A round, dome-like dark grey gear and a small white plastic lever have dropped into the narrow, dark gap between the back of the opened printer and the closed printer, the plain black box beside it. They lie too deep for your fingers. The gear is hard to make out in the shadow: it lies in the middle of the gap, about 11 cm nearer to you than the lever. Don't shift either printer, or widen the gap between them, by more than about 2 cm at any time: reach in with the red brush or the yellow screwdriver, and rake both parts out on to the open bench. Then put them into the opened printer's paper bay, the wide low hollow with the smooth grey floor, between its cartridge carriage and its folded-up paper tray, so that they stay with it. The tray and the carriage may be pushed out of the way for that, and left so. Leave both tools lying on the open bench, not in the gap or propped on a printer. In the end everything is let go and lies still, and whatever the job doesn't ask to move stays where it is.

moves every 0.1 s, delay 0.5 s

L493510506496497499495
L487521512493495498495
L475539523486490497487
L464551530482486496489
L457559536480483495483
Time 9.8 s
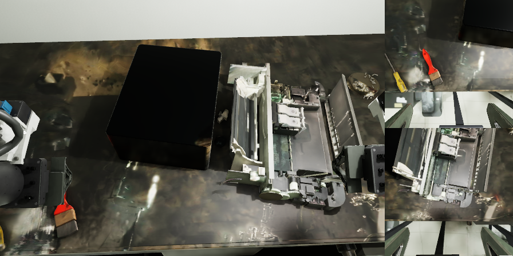C556 R572599298497587549600502503092 L433601292497589545600502503092

L454558538481482496488
L453551541483482498484
L452548542483482499488
L456550537483483499487
L460552533483485499492
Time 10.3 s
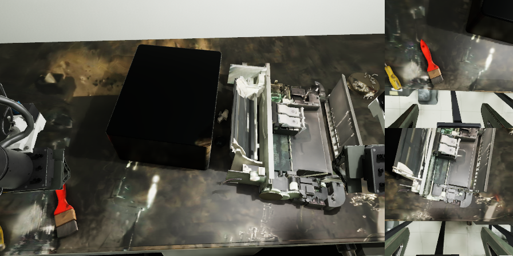C556 R572599298497587549600502503092 L424620300500598522599497515071

L473543521487490499500
L482535513491494500500
L489520506495497500500
L491511506498498501500
L492504505
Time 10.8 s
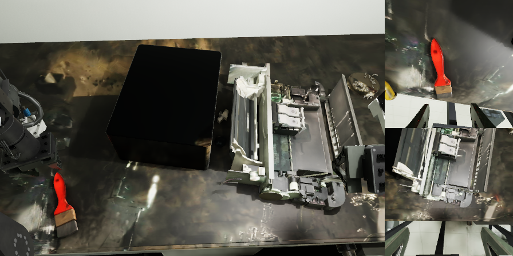C556 R572599298497587549600502503092 L409644314505600493594497535050

L492500504
L492497504
L492497504
L492498504
L493498504
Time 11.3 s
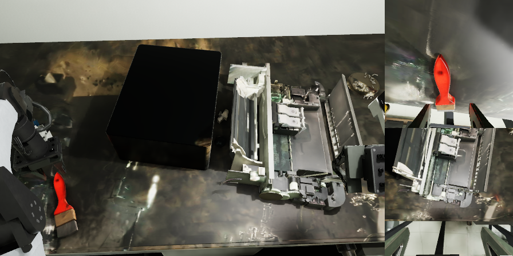C556 R572599298497587549600502503092 L406658317510597479591499541048

L493499504
L493499504
L493499503
L493499503
L493499503
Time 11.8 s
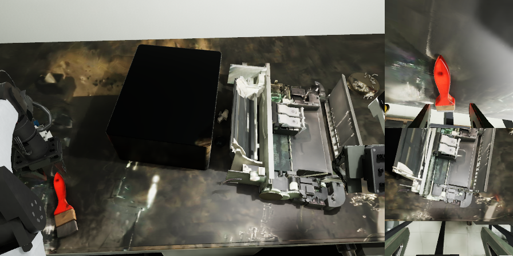C556 R572599298497587549600502503092 L406658317510597479591499541048

L493499503
L493499503
L493499503
L495499503
L497500502
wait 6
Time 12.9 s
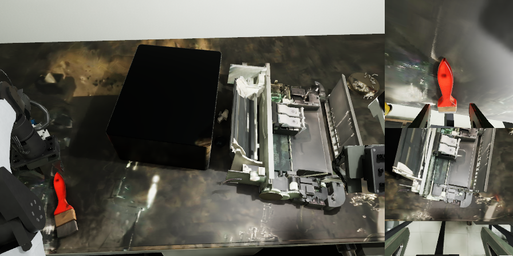C556 R572599298497587549600502503092 L404658318509598480591500541048

hold
L499503500
L498506500499500499500
L495514501498500499500
L494520502497499499500
L496524501497500499500
L498525501
L499521500
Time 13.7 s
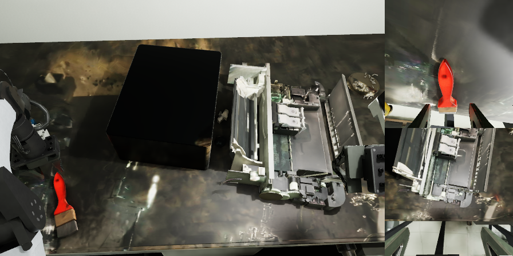C556 R572599298497587549600502503092 L404658318509598480591500541048

L502521496
L503517493497500498500
L504514493
L503510493
L504508493
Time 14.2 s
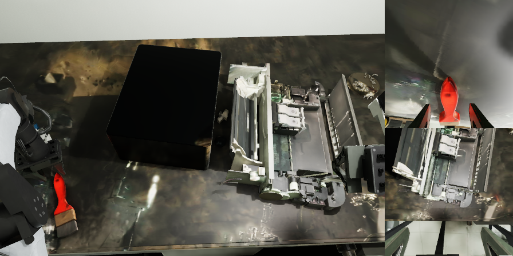C556 R572599298497587549600502503092 L401666320509597478591501542048

L503506495
L503505495
L503505496
L503505496
L503505496
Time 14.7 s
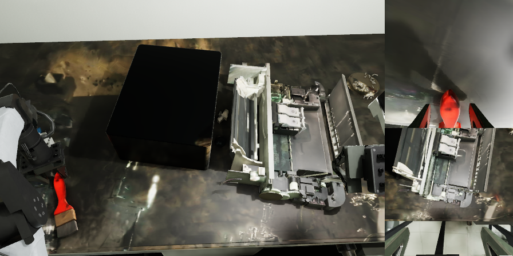C556 R572599298497587549600502503092 L402670319510597478590501543048

L503505496
L503505496
L502503496
L502502497
L502502497
L502502497
L502502497
L502502497
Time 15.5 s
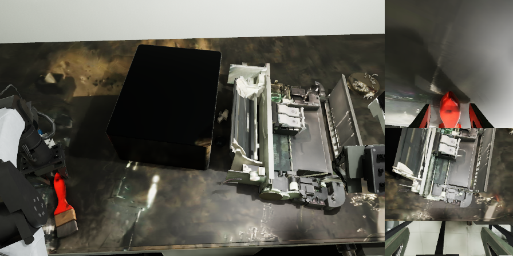C556 R572599298497587549600502503092 L402671319510597477590501543048

L502502498
L502502498
L502502498
L502502498
L502502498
L502501498
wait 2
L502500499500501500460
L502500499500501500460
L501500498500501500475
L501500498500501500475
L501500499500501500475
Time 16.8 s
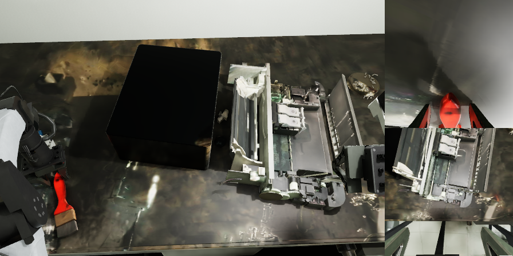C556 R572599298497587549600502503092 L402671318510597476590501543048

hold
hold
hold
hold
L501500499500501500514
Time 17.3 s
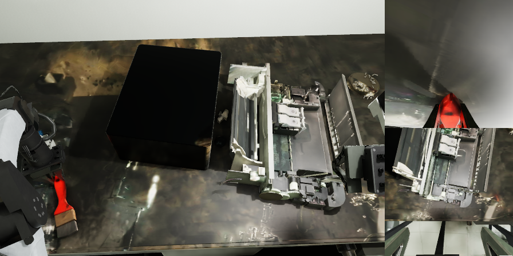C556 R572599298497587549600502503092 L402671318511597477590500543026

L501500499500501500509
L500500499500501500507
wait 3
L502500497497501499500
L503499494495501498500
L502500495495501498500
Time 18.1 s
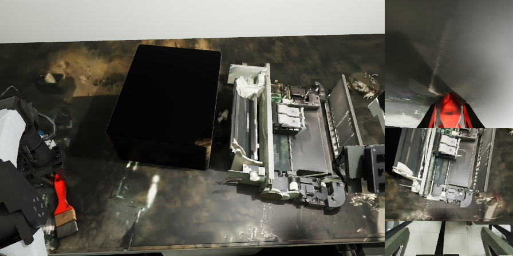C556 R572599298497587549600502503092 L402671318510597477590500543035

L500500500496501498500
L499499502
L498500504
L498500504
L498500504
L498500504
L498500504
L498500504
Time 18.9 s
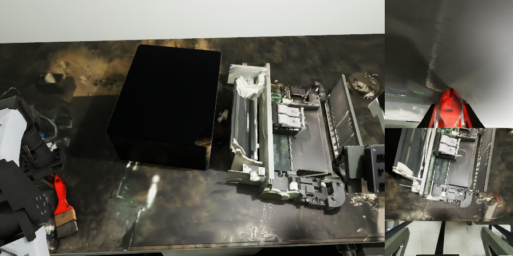C556 R572599298497587549600502503092 L403671316514594470591501543035

L498500504
L498500504
L498499504
L499500503
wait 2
L499500501500500500465
L499500501500500500465
L500500501500500500475
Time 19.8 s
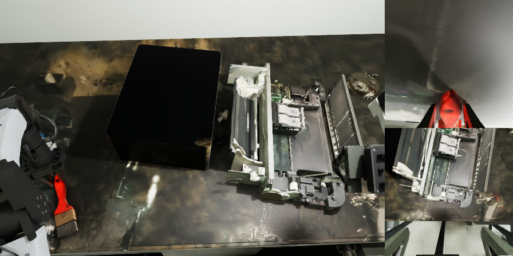C556 R572599298497587549600502503092 L403671316513595470591500542035

L500500501500500500475
L500500501500500500475
hold
hold
hold
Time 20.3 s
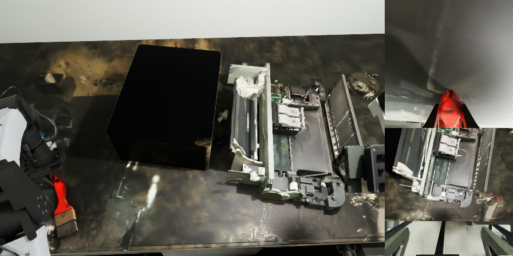C556 R572599298497587549600502503092 L403671316513595470591500542026

hold
L501491499502500501490
L501482498504500502490
L503461494508500504490
L505439490512500505490
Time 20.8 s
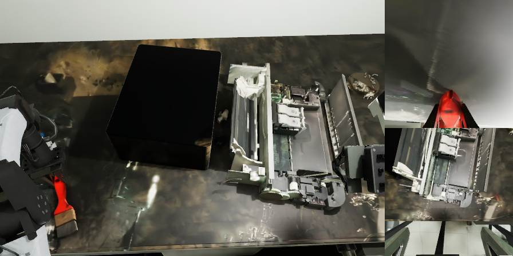C556 R572599298497587549600502503092 L403671317513595470591500542026

L510418493518502507490
L515408497522505507490
L529413502524512505490
L543421506524518503490
L558429511524525500490
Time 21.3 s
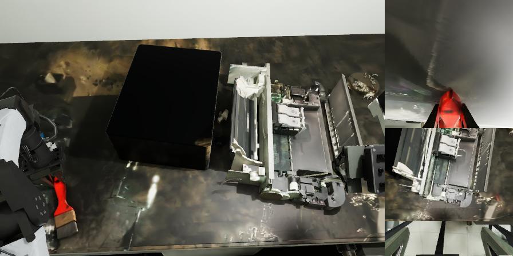C556 R572599298497587549600502503092 L404667315512595472591500542026

L565432514525528498490
L566432515526530498490
L566430515527530498490
L567428517529531497490
L567424516531531496490
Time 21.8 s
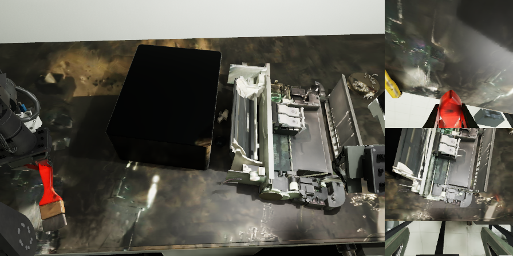C556 R572599298497587549600502503092 L412635317501600500596499528026

L569429514531531494490
L570434511530532493490
L572442508529533490490
L572447506528533489490
L573453501527533487490
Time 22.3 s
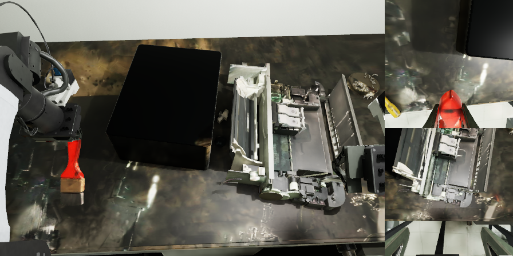C556 R572599298497587549600502503092 L437614326508596528599495488026

L574462496524534486490
L574470493521535484490
L574474492520536484490
L574475490520536483490
L574475488520536483490
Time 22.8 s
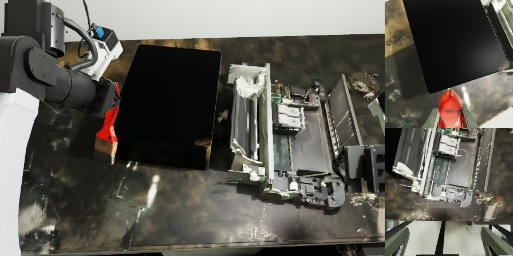C556 R572599298497587549600502503092 L459598336528580553589499454026

L573477487519537483490
L573481488518537484490
L570494494515537486490
L567501499513536487490
L550503503510529491490
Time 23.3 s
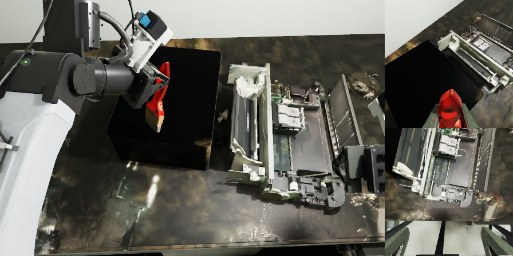C556 R572599298497587549600502503092 L488589343565552555561508421026

L535501502508523494490
L521494497507516496490
L515490495507513496490
L511486490506510496490
L509485488505508496490
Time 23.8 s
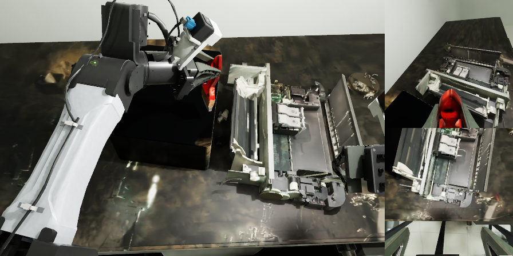C556 R572599298497587549600502503092 L512590348588533535531517406026

L508485487504507497490
L508485487503506497490
L507485488503506497490
L507487488502505497490
L507487488502505497490
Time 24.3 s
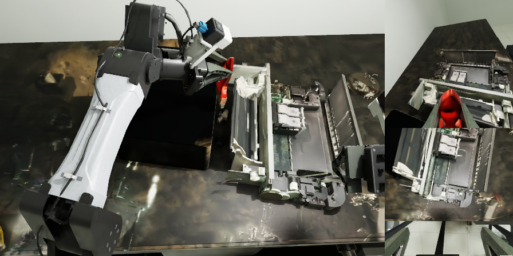C556 R572599298497587549600502503092 L517594352592530524518520404026

L507488488502505497490
L507488489502505497490
L507488488502505497490
L507488488502505497490
L507488488502505497490
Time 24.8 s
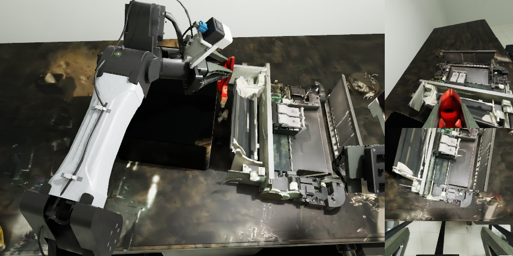C556 R572599298497587549600502503092 L517593352593530524518521404026

L507488488502505497490
L507488488502505497490
L506490489501505497490
L504491491501503498490
L501493494
L500494495
L500493495
L500493495
L499492495
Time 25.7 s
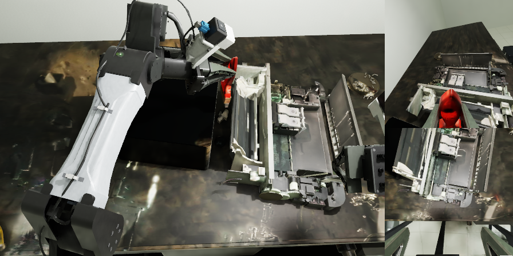C556 R572599298497587549600502503092 L519592351594527520515522404026

L499492495
L499492495
L500492495
L499492495
L500502498499500500490
L500510501
L501527506496500500490
L502540509493499500490
L502548512491499501490
L502555513489498501490
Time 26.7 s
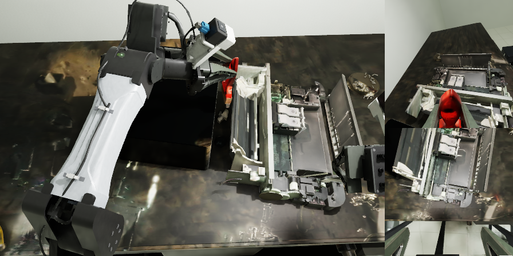C556 R572599298497587549600502503092 L519592351594527520514522404026

L502558516489494501490
L503563517486490502490
L503561518485484502490
L504557519485479503490
L502552517483471502490
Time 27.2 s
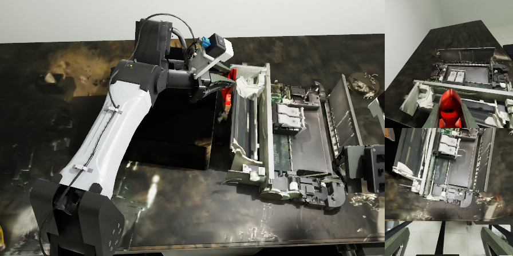C556 R572599298497587549600502503092 L520605355594527520514520403026

L500541516485464502490
L497525513486458501490
L494504512491455501490
L497505507491455500490
L494506507492454500490
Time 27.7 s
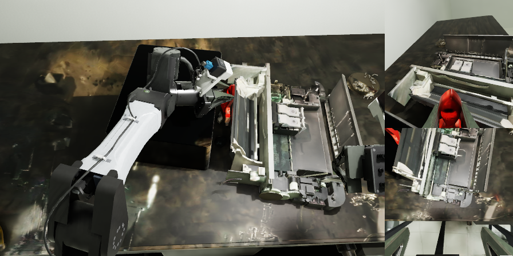C556 R572599298497587549600502503092 L523624360591529529526512404026

L494506501492455501490
L494505495492456501490
L493504480490467503490
L493504466489478503490
L492503454491491502490
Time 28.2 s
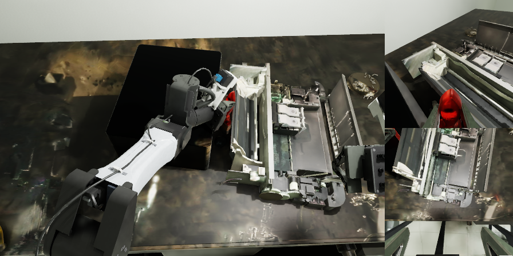C556 R572599298497587549600502503092 L523634363566535566570503429026

L493502451494499501490
L493502448496505500490
L493501448497507500490
L491501449498509500490
L489500451499510500490
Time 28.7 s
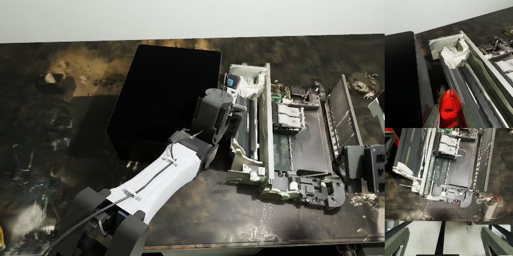C556 R572599298497587549600502503092 L522634355537545581591502458026

L483500456500510500490
L478500460500510500490
L474500463501510501490
L471500465501510501490
L468500467502510500490
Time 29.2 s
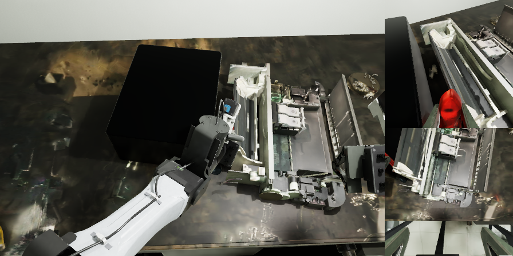C556 R572599298497587549600502503092 L519634335544547576586500450026

L467499467502510500490
L466500467502510500490
L466499467502511500490
L468500468502511500490
L470499469502511499490
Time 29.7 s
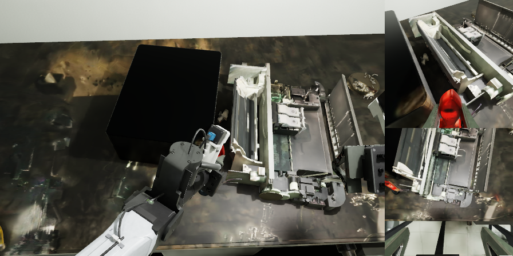C556 R572599298497587549600502503092 L510634319556547569578499438026

L478499475503510499490
L484499480503508500490
L494487489502507500490
L499474496501507500490
L506446506506509498490
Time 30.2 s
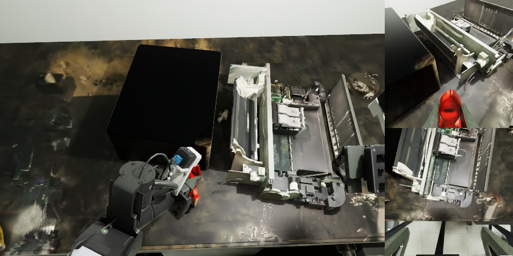C556 R572599298497587549600502503092 L498634308563545563571499430026

L510420514511511496490
L513406517516514494490
L514407517518517494490
L518416524518519494490
L521422531519521495490
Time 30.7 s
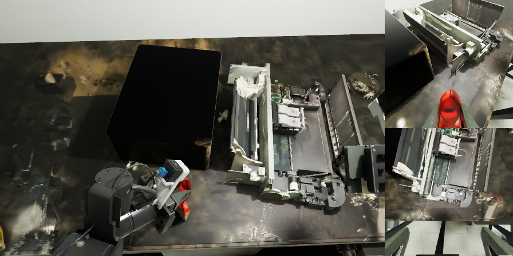C556 R572599298497587549600502503092 L494631301570547554562496422026

L527443547518520497490
L530462559517519499490
L531483566514517501490
L531494566513515502490
L526504553511514502490
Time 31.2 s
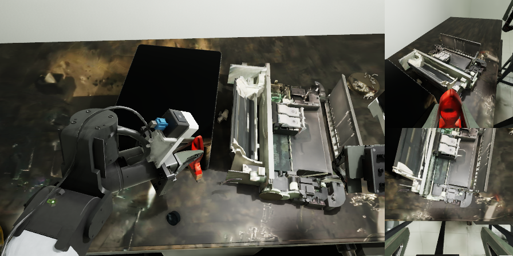C556 R572599298497587549600502503092 L502594311584530545544510411026

L521510539510513502490
L515509522508510501490
L511505513507508500490
L506499505504505500490
L504495502504503500490
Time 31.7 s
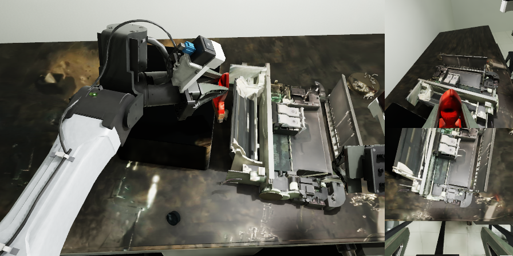C556 R572599298497587549600502503092 L515588340592525530524523406026

L502495500503502500490
L502496501
L501497501
L501498502
L501499502
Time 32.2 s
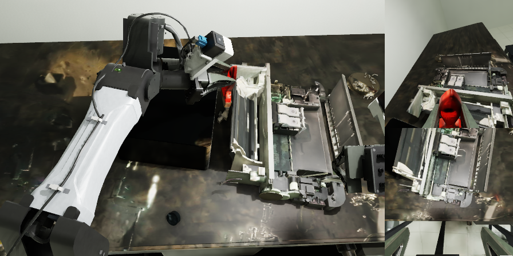C556 R572599298497587549600502503092 L519593346594525523515528405026

L501499502
L501499502
L501499502
L501499502
L501499502
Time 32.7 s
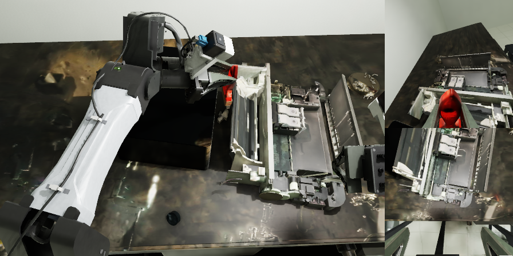C556 R572599298497587549600502503092 L519592346595524522514530406026

hold
hold
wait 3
L501510504
L501519508
L502536516501499500490
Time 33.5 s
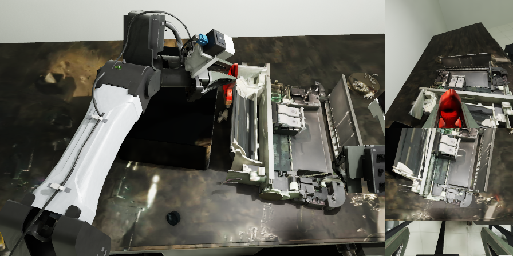C556 R572599298497587549600502503092 L519592346595524522514530406026

L502554520
L502568523496498501490
L501572525495498501490
L501562531494495500490
L501551536493491500490
L502540543491488499490
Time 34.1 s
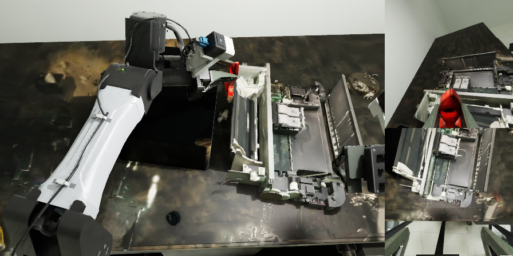C556 R572599298497587549600502503092 L520594350595521523515536408026

L503527550493485498490
L504517551493482498490
L504514549492479498490
L505513546489475497490
L504514546487472497490
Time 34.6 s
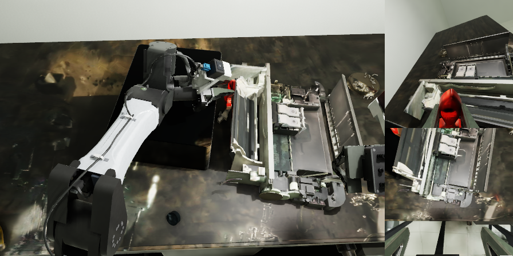C556 R572599298497587549600502503092 L522618361595521525517533407026

L501515540485466496490
L498516534484461495490
L496516528483458495490
L495518523481456496490
L494513515482456497490
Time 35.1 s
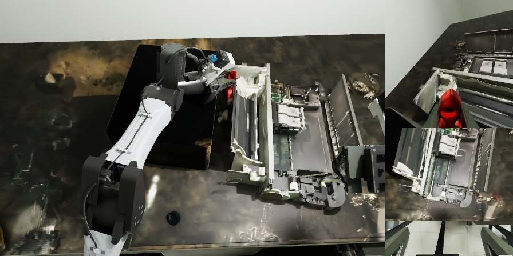C556 R572599298497587549600502503092 L526626379589522541535525410026

L494510509483456498490
L493507490485464500490
L492506475487472501490
L491507460489482501490
L491507452490488501490
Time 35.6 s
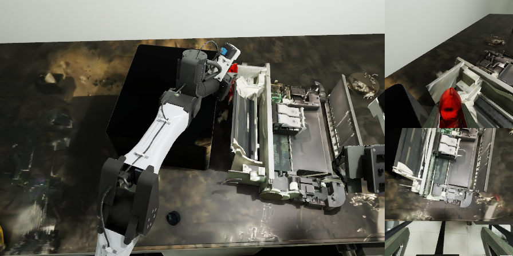C556 R572599298497587549600502503092 L527633389565529570571509430026

L491506448492494501490
L491506446493497501490
L492505444494499501490
L492504443495501501490
L491504443496502501490
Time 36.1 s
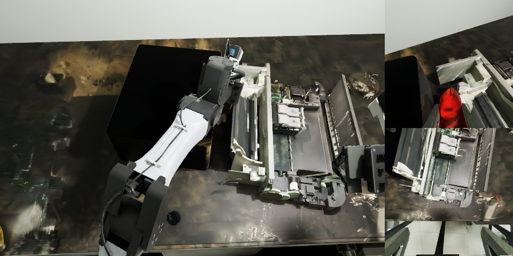C556 R572599298497587549600502503092 L525634381536543583591502459026

L492503442497504500490
L492503442497505500490
L491502442498506500490
L491502442499507500490
L491501443499507499490
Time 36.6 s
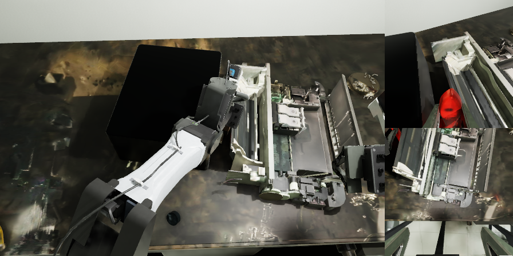C556 R572599298497587549600502503092 L523634363536547581591501459026

L486501446499507500490
L480501450500506499490
L475501454501505499490
L469501458501503500490
L467501460501500500490
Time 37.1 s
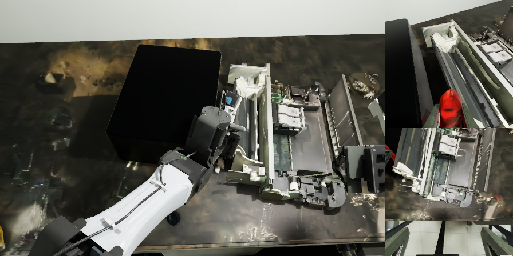C556 R572599298497587549600502503092 L520634340542548577587501451026

L467500461502498500490
L467500464503493499490
L468500466504490499490
L472500475503488499490
L476500482503488499490
